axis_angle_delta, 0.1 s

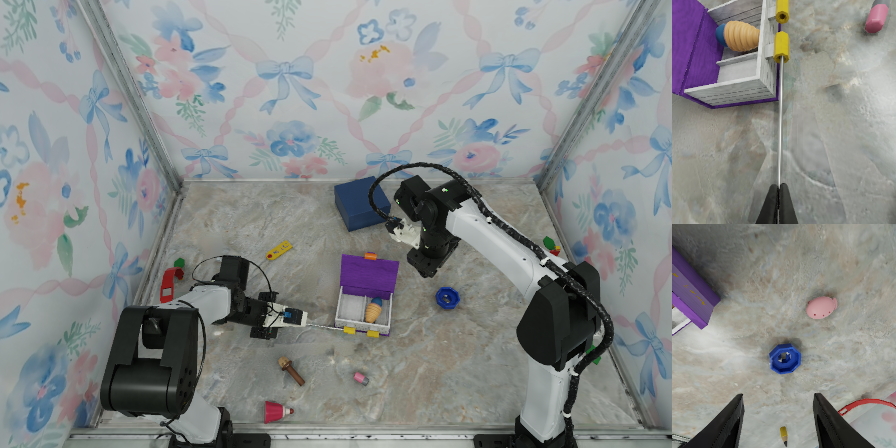R 346 -137 148, 12 -14 -98, 73 -65 18, 50. L 258 170 40, 11 -73 -68, -94 15 -31, 3. Camera -119 70 881, 62 0 -78, 0 -100 0

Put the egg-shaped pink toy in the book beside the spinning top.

right position: 2.0 -0.6 0.1; rotation: 0.13 -0.25 -0.96 15.2; gripper: 5.1
left position: 0.0 0.0 0.0; rotation: -0.31 0.92 -0.26 0.1; gripper: 0.0
